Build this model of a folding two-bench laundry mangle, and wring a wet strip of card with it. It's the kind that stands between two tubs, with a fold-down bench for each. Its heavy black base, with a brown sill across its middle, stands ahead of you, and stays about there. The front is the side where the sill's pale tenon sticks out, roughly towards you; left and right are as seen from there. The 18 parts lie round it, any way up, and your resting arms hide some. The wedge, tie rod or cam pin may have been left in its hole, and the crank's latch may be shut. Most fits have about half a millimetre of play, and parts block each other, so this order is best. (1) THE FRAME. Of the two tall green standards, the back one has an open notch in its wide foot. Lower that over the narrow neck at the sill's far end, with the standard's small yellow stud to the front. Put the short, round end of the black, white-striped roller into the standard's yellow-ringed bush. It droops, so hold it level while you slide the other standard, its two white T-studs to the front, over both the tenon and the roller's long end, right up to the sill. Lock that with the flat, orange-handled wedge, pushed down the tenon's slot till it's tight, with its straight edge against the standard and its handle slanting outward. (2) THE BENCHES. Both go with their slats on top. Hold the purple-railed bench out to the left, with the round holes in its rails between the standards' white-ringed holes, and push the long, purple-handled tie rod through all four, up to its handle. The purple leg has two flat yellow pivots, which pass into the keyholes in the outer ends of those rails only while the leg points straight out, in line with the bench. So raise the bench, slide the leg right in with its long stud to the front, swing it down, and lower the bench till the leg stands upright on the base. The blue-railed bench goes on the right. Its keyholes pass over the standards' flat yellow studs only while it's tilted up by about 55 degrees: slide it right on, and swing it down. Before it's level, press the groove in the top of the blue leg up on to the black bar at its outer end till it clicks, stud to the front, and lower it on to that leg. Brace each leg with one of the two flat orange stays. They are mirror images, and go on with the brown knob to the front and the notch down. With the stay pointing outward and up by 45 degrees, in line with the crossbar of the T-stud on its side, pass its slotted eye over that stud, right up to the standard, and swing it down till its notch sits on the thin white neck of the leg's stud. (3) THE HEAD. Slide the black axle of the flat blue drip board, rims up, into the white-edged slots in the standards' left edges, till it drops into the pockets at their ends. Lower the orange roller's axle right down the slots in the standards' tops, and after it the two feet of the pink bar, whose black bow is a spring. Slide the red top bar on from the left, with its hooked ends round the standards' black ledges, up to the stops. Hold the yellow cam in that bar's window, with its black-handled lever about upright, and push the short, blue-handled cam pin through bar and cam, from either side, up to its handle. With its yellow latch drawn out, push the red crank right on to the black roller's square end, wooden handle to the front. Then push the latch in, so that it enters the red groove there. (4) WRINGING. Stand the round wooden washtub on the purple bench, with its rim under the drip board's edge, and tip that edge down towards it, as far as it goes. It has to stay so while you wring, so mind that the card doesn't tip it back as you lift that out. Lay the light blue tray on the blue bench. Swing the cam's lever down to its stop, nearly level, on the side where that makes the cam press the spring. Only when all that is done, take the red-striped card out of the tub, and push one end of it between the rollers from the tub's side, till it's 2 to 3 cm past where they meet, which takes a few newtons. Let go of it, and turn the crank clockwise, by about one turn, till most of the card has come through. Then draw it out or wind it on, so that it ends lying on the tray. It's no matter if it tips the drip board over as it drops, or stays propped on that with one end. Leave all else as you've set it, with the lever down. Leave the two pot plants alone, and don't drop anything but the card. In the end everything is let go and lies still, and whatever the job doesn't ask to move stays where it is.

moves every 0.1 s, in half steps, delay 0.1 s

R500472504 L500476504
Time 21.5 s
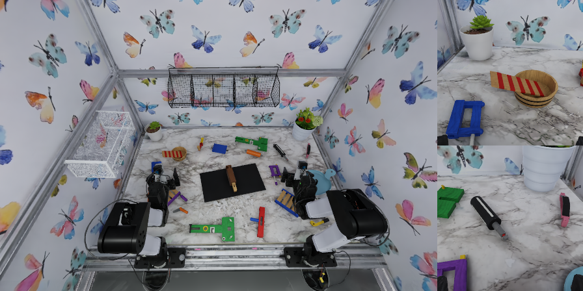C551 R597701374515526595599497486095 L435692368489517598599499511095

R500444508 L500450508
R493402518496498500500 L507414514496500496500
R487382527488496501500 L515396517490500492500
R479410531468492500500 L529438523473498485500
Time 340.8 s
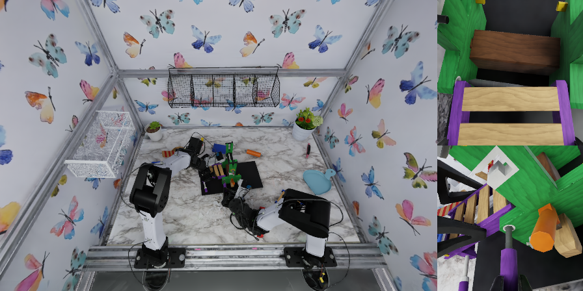C551 R508708351463532587572569506013 L496706374562578513523498403083

R507502484500490498490
R507502484500490496490
R507502482500490496490
R507502482500490496490
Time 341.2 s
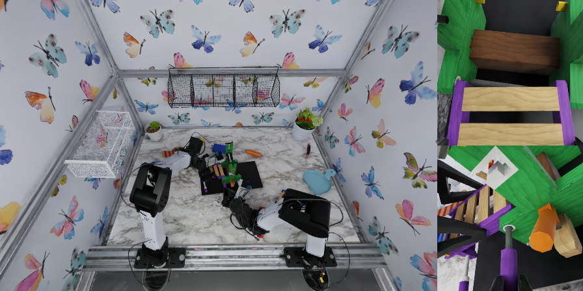C551 R508708351462532587572569506013 L496706374562578513523497403083

R507502482500490496490 L502502502502504500490
R507502482500488496490
R507502482500488496490
R507502482500488496490
R507502482500488494490
R507502482500488494490
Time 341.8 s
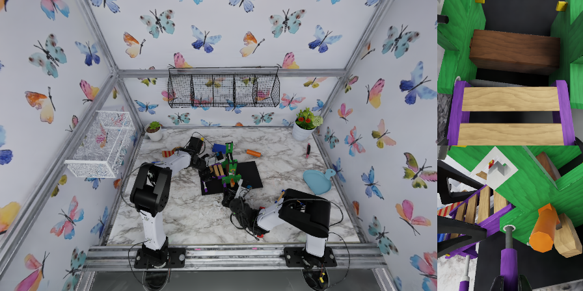C551 R508708351462532587571570506012 L496706374561578512523497403083

R507502482500488494490
R507502482500490494490
R507502482500490494490
R507502482500490494490
R507502482501488484490
R507502482501488474490
R507502482504488462490
R509502482504488454490
R509502482504488448490
R509502482505488446490
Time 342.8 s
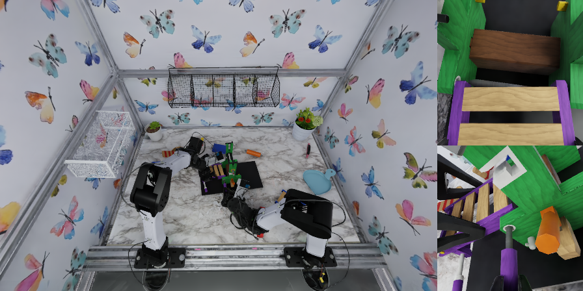C551 R508708351465535587578562507012 L496706374561578512524497403083

R509500480503488446490
R509500480503488444490
R509500480503490446490
R509500480502490450490
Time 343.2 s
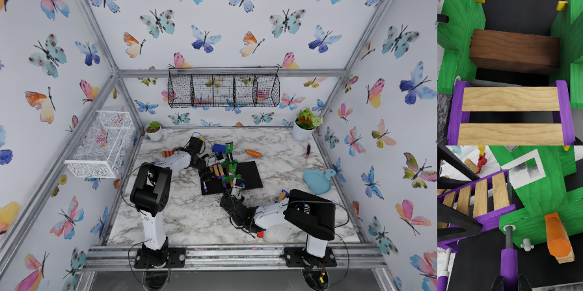C551 R508708351471539587588546508012 L496706374561578512523497403083

R509500480501490472490
R511502480498490492490
R509502480498490510490
R509502480495490522490
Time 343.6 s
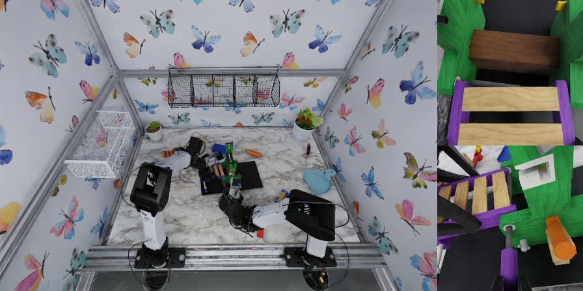C551 R509708351475541588593536509012 L496706374562578512523497403083

R509502480495490530490
R507502480494492534490
R505502484492494538490
R503502488492494540490
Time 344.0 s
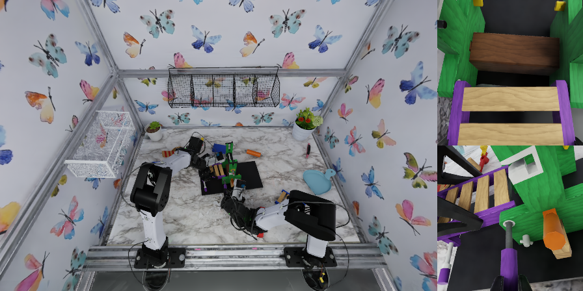C551 R509708349469538587587549510013 L497706375562578512521499402083

R502502492492494540490
R502502494494494538490
R500502494497494518490
R502502496498494496490
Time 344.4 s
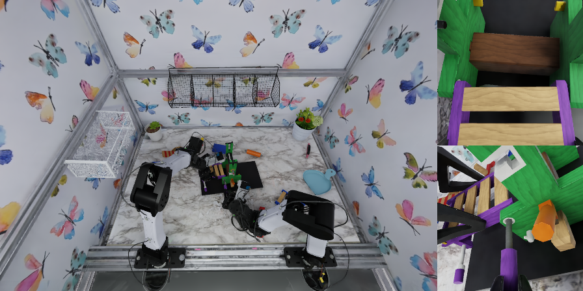C551 R509708349463534587577564508013 L497706375562578512521499402083

R502500496501492478490
R502500496502492466490
R502500496502492458490
R504500496502492456490
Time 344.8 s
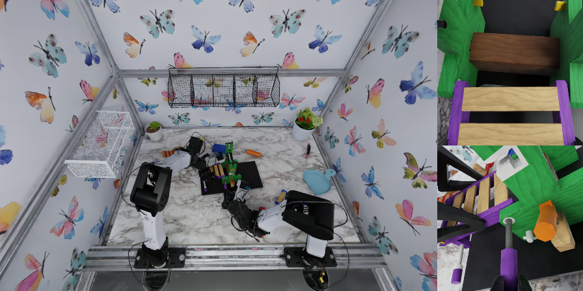C551 R509708349465535587581558509013 L497706375562578512521499402083

R504500496500490456490
R504500496500490456490
R504500496500492468490
R504500496499492478490
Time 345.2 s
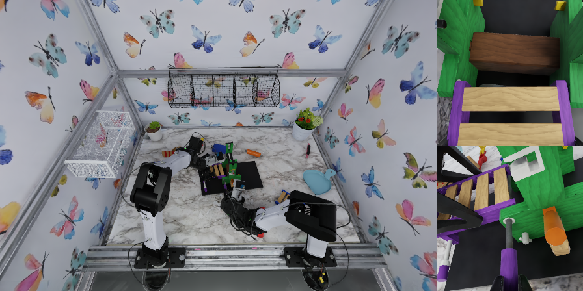C551 R509708349472540587590543510013 L496706375562578512521499402083

R504500494499492488490
R504500494496492490490
R504500496496492492490
R504500494496492494490
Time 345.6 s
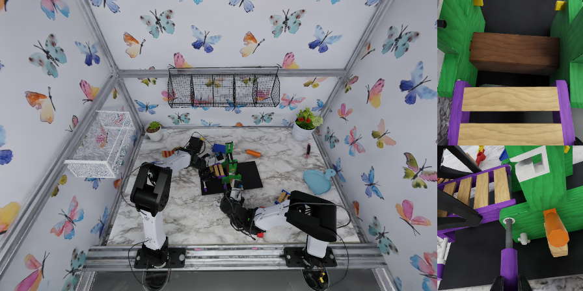C551 R509708349473540588592538510013 L496706375562578512521499402083

R504500494496494496490
R502500496498494498490
R502502494
R502502496
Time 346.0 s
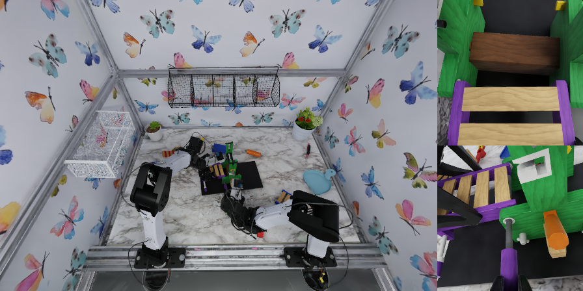C551 R509708349473542586593536512013 L496706375562578512521499402083

R500502496
R500502496
R500502496
R500502496
R498502500502502500490 L500500502500502500490
R498500502504502500490 L502500502500508500490
R498500502506504500490 L504498504502512500490
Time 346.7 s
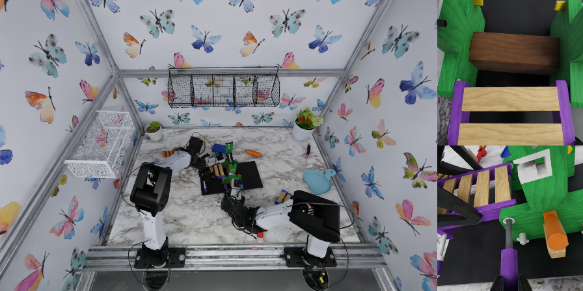C551 R510708349472542586593535513013 L496706375562578512521499402083

R496502502508504500490 L506498504502514500490
R496502502508504502490 L504498504504514500490
R496502502510506502490 L504498504504514500490
R496502502510506504490 L502498502504510500490
